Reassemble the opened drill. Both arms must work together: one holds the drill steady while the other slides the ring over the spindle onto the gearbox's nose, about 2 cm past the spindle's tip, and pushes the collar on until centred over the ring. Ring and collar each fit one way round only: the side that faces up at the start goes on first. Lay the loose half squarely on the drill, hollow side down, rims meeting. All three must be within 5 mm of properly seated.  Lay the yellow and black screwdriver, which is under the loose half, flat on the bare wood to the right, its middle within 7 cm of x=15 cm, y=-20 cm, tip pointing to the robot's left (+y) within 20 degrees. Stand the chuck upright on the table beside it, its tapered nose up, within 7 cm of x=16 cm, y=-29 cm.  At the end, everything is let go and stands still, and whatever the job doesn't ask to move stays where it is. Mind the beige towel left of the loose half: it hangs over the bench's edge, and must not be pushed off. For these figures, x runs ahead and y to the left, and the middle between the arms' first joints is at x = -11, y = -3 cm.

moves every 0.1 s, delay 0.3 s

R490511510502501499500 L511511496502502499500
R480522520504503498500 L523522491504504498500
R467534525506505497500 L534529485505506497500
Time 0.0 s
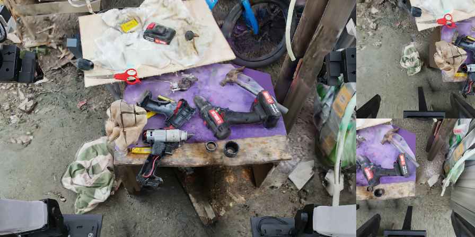C556 R591606345501588548600499501092 L415606348500588548600501498092

R462537524508508496500 L538528481507506497500
R460539518510511496500 L539530481508506497493
R461540514512513496500 L538533482507505497493
R461540507513514497500 L536533482506504497495
R462539503514514497500 L534534483506503496500
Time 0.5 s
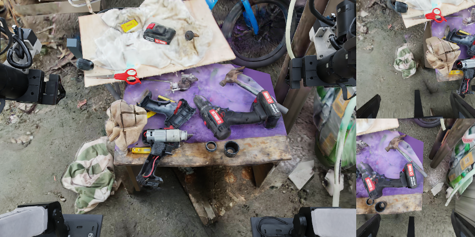C556 R576621358503583556600495502092 L428619343509585552599498487088

R463538497516514498500 L533534484506502496500
R464538495518514498500 L533534485506501497500
R466540489518513499491 L532534485506501497495
R467542486519513499491 L530534486507500497495
R470543480519512501484 L529534487507499497495
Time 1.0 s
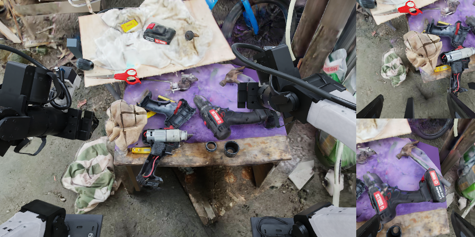C556 R553641360509570570600493494092 L446636335521579557596495473084

R472542477521512502488 L529533488507499497500
R476541472522511503482 L529533488507499497500
R478541468523510505487 L529533489508499496500
R485534469522509505485 L528533489508499497495
R490527472521509505491 L527536489507499498495
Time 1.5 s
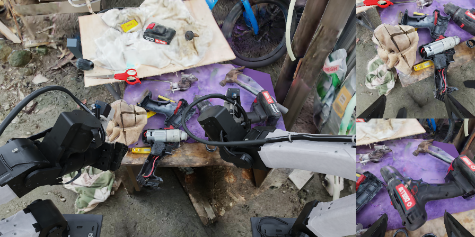C556 R533662352511552585599499488066 L463651327532573561592492461077

R499511485516508504495 L524534490507499499500
R504499494511507503500 L522531491506499499500
R506491500507506503500 L510518497505498500500
R503493500505504502500 L500507501503497501500
R501494500504502501500 L498497504503496499500
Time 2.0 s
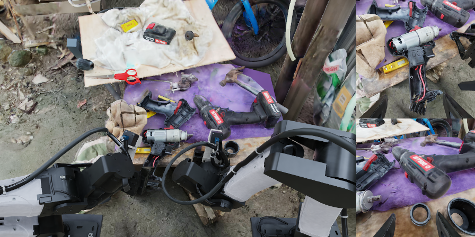C556 R527674342513535593599506484051 L478667320540566564588491454072

R500495500504501501500 L500495503503498499500
R499496500 L500496502503498499500
L501496502
L500497501
hold
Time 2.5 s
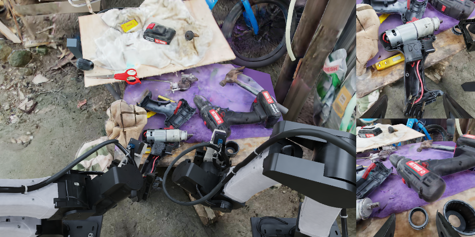C556 R527672342515531594598510481051 L478670320538566565589493455072

hold
hold
hold
hold
R500509502498501497500 L504508507498499504500
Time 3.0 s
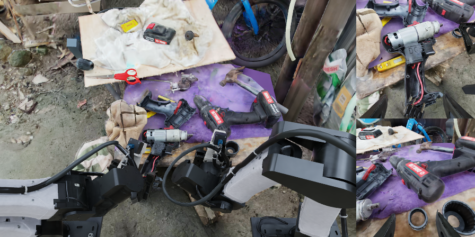C556 R528672342516530594598509481051 L478669321537564567590493457072

R500518505497502495500 L508516515496497508500
R499521507497503495500 L511518519495496509500
R496517509498504498500 L515514520495496506500
R496512510499504500500 L518506517496498502500
R498511510499504501500 L512509513496499503500
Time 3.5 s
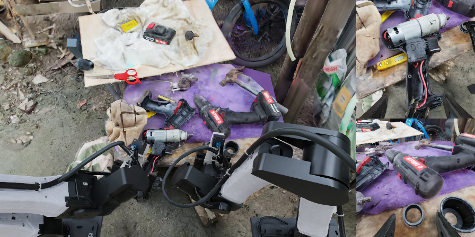C556 R529678342518532593598500481051 L477676323527570566592502460072

R498505509500504502500 L508506508497501502500
R499505506499502502500 L506503504497501501500
R500505505 L504502502497502501500
R501505504 L504502501497502501500
R501505504 L504502501497502501500
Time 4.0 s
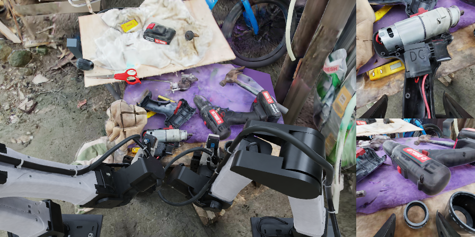C556 R528681344521531593598499478051 L481678328523571566593503464072

R501505504 L504502501497502501500
R500505503498501500460 L503501500498502501460
R499504502498500500460 L502501499498502500460
R500504500498500499467 L500500500499501500460
R501504500498500499467 L500500500500501501460
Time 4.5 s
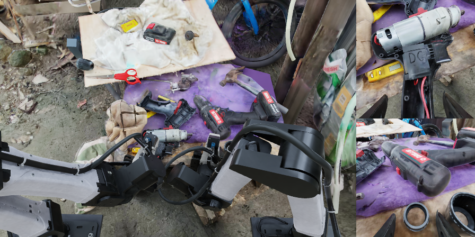C556 R528681345522531592597501477034 L482678328524572565593502463050

R500503500498500500467 L499500500500500501460
R500503500 L500500500500500501460
R508491500499500501490
R516478500500501503490
R524466500499500502490
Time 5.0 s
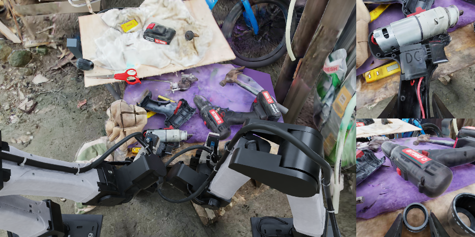C556 R528681345522532592597501476034 L482678328524573564593502463043

R523455500500498504490
R508461503494491496490
R498472507488485485490
R489483507482480479490
R480485508480476479490
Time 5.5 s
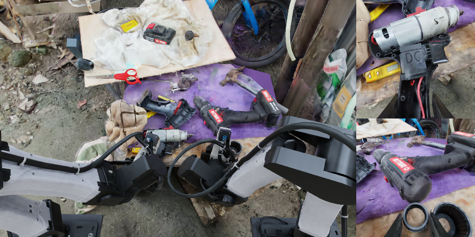C556 R536673344521538590598498478034 L482678328524573564593503463043

R474481509480474482490
R470480511479473484490
R469480510479471486490
R469479510479470488490
R469479510479470489490
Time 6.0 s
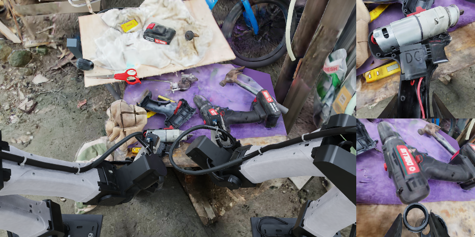C556 R536673346518562577592461510034 L482678328524573564593503463043

R469479509479469490490
R469481510479469490490
R471484509479468490490
R476488506478468490490
R478489505478467490490
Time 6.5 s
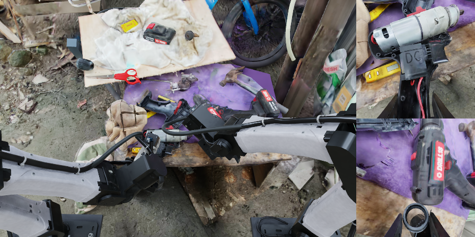C556 R531670348511584553571456555034 L482678328524573564593503463043

R477488505478467492490
R477488505478467493490
R477489505477466495490
R476489505477466496490
R477498505481470499490
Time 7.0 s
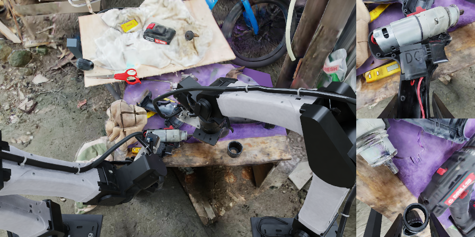C556 R527669348515597521536474590034 L482678328524573564593503463043

R478507504484474501490
R482514502491482502490
R484516502497489503490
R483509502501495504490
R481503501502497503490
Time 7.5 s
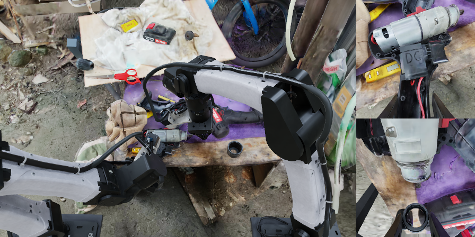C556 R521672349519598497503503600034 L482678328524573564593503463043

R485499500501498502490
R486496501502498502490
R487493501503498503490
R488492501503498503490
R488492501503498503490
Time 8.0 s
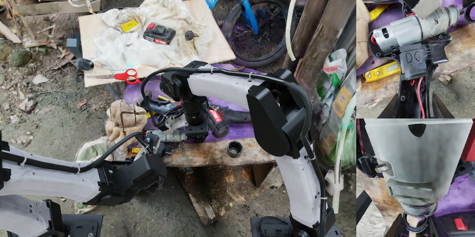C556 R519677350518598495500505600034 L482678328524573564593503463043

R488492501503498503490
R490493500503499503490
R494495500
R498495501
R499495502
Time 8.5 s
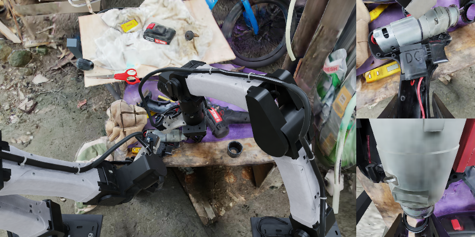C556 R517676350517598496499504600034 L482678328524573564593503463043

R499495501
R499495501
R499495501
R500495501
R500496501
R500498500
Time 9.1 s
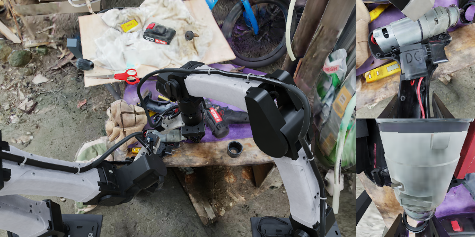C556 R516676350516599497498503600034 L482678328524573564593503463043

hold
hold
hold
hold
hold
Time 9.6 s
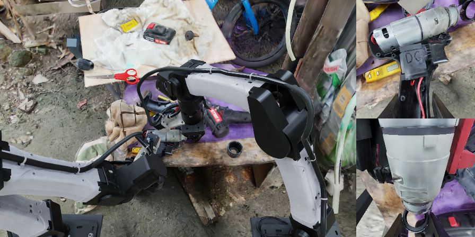C556 R516675350515599498499502600034 L482678328524573564593503463043

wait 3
R497501500
R492502500
R488502501
R484503502
R487507501
R490512499497500497490
R489512499497500498490
R487511499
R492509498498500498490
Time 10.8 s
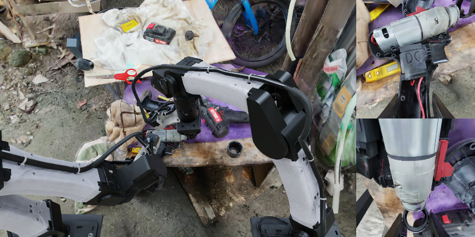C556 R512673351514599500499500600034 L482678328523573564593503463043

R494508499
R494506499
R493504499
R493504499
R493504499
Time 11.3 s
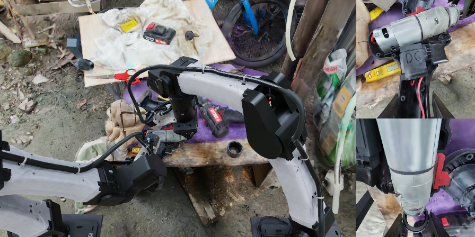C556 R510673351514599500499500600034 L482678328523573564593503463043

R493504499
R493504499
R494504499
R495504498
R496504498
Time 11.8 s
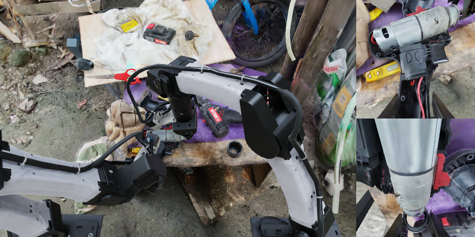C556 R510673351516599499499501600034 L482678328523573564593503463043

R496504498
R496504498
R496504498
R496503498
R496502498
R497501498
R497501498
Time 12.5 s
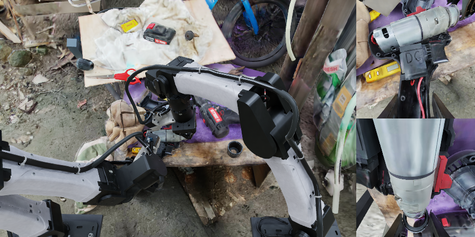C556 R510673351518598499499501600034 L482678328523573564593503463043

R497501498
R497501498
R497501498
R497501498
R497501498
R497501498
R498501498
R498501498
R499502498
R500504498499500502490
R501505498499500503490
R503505497499500503490
R505504496499500503490
R510501498
R511502498499500501490
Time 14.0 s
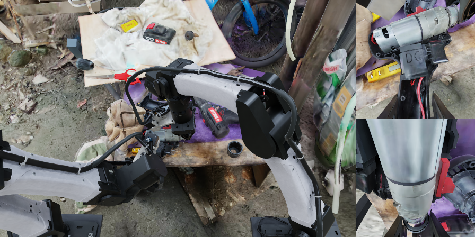C556 R508676351514599499499501600034 L482678328522573565593504464043

R512503498
R510503498
R508502498
R507502498
R505502498
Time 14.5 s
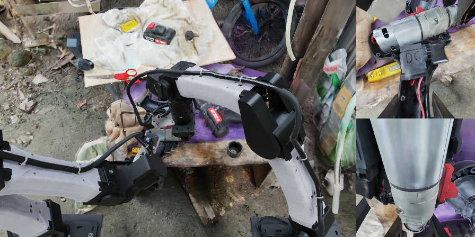C556 R508676351512599500499500600034 L482678328522573565593504464043

R504501498
R502501498
R502499498
R502497498
R502495498
R502493498
R502493498
R502493498
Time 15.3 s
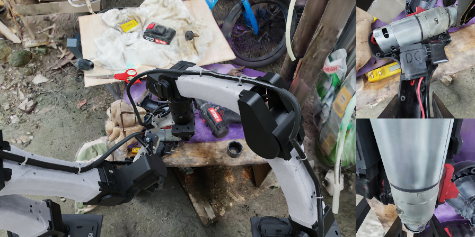C556 R508676351512599500499500600034 L482678328522573565593504464043

R502493498
R502493498
R502493498
R500494500
R500494500
R501495500
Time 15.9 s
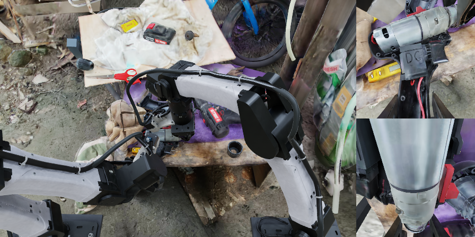C556 R508676351513599499499501600034 L482678328522573565593504464043

R501496499
R501496499
R501496499
R501496500
R500497500
R500497500
R500497500
R500497500
R500497500
R500497500
R500497500
R500497500
R499497500
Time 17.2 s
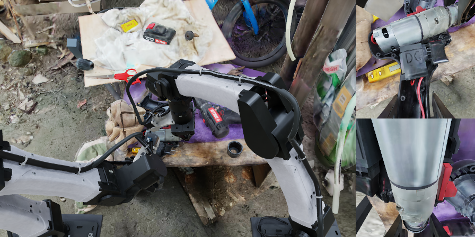C556 R509675351513599499499501600034 L482679328522573565593504464043

R498498500501499499490
R498498500501499498490
R497499500501499497490
R500502502502499494490
R498504503503499493490
R497508504503499493490
R496510504503499493490
R496511504503500493490
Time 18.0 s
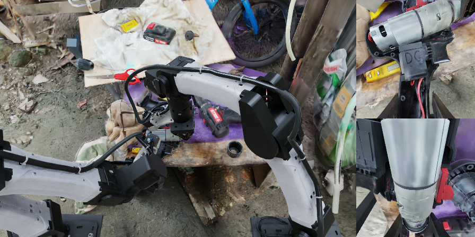C556 R508672350514599498498503600034 L482679328523573564593504463043

R496511504504500493490
R496511504504500493490
R496511504503500493490
R496511504503500494490
R496511504503500496490
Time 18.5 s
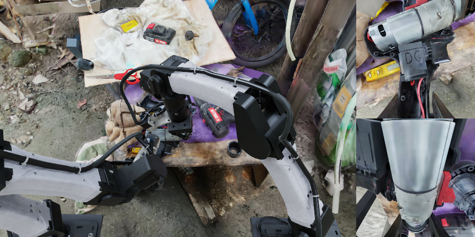C556 R507672350519598498497503600034 L482679328523573564593503463043

R497511503504501496490
R496511503504501497490
R497511503503500497490
R497511503502500497490
R498511503
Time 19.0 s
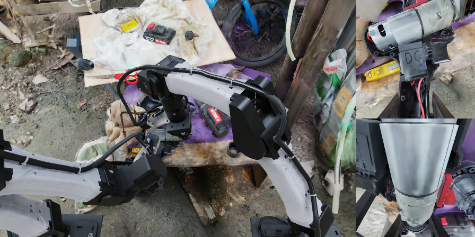C556 R507672350522597498497502600034 L482679328523573564593503463043

R498510503
R499510502
R499509502
R499508501
R499508501
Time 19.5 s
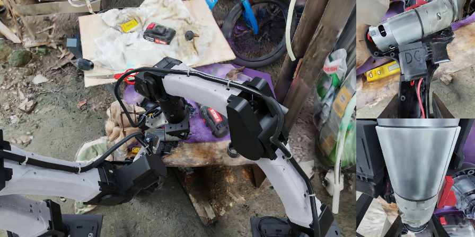C556 R507672351524597500497501600034 L482679328522573564593503464043

R500508501
R500508501
R500508501
R500507501
R500507500
R500506500
R500506500
R500506500
R500506500
R500506500
R500505500
R500504499
R501503499
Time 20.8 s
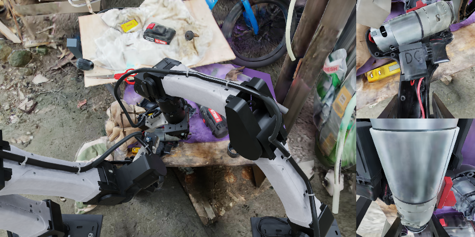C556 R507673351524597500498500600034 L482679328522573564593503464043

R501502499
R501502498
R501502498
R501502498
R501502498
R501502498
R501502498
R501502498
R501502498
R501502498499500500517
R501502499499500500517
R501502498499500500514
R507501501
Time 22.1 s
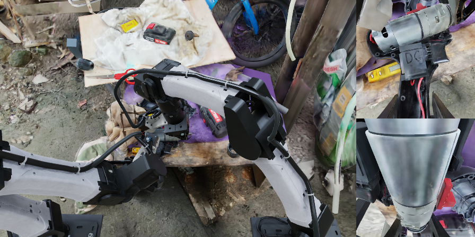C556 R506674351524597501498500600035 L482679328522573565593504464043

R507501501
R507501501
R507486501501500499500
R506472501502500501500
R506461503509505504500
R506451506516510508500
R511453509525518510506
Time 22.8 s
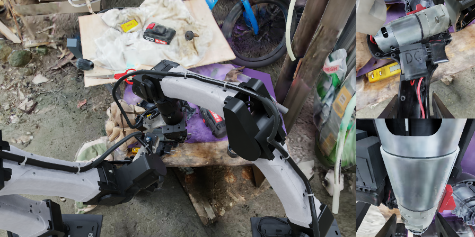C556 R505674350523597500497501600049 L482679328522573565593505463043

R518462512530525510506
R526474512531530509507
R532482512531533507505
R535483511532534508506
R536481511533534510500
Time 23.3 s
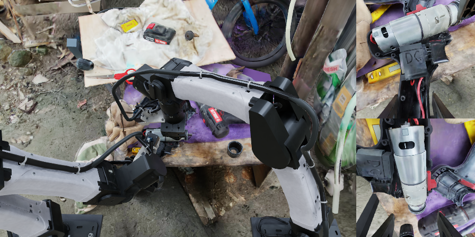C556 R502665349505598519515480597056 L482679328523573565593505463043

R538479510532535512506
R540479510532535514500
R542481509532535516505
R543483508532535517500
R545484506531536518505
